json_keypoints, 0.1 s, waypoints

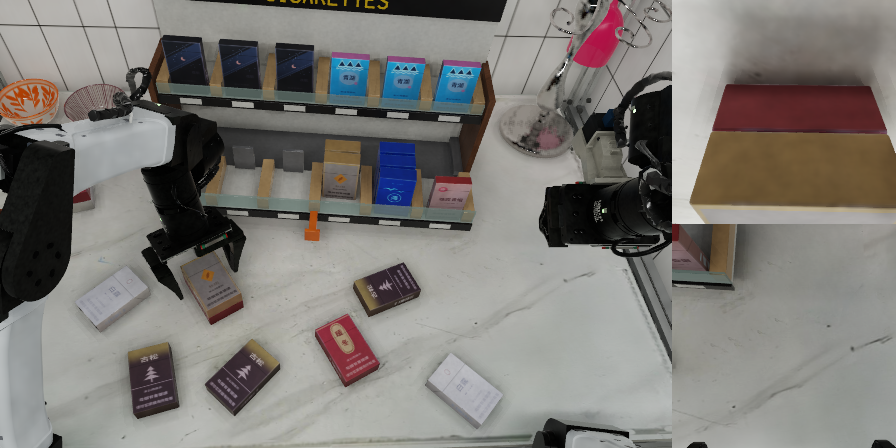R 263 -334 221, 50 -2 -86, -2 -100 1, 68. L 295 139 51, -30 -17 -94, 52 -85 -1, 83. Camera -120 3 742, 59 -7 -80, -5 -100 5
{"right": {"points": [202.9, -331.6, 324.3, 264.1, -290.1, 220.1, 262.3, -377.6, 221.0]}, "left": {"points": [331.1, 159.5, 163.5, 321.6, 95.0, 50.3, 267.5, 182.9, 51.8]}}

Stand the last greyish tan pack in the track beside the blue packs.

{"right": {"points": [203.3, -331.6, 324.1, 263.9, -289.6, 219.7, 262.0, -377.8, 220.4]}, "left": {"points": [334.7, 158.7, 157.9, 326.6, 92.7, 45.3, 272.2, 181.5, 45.3]}}
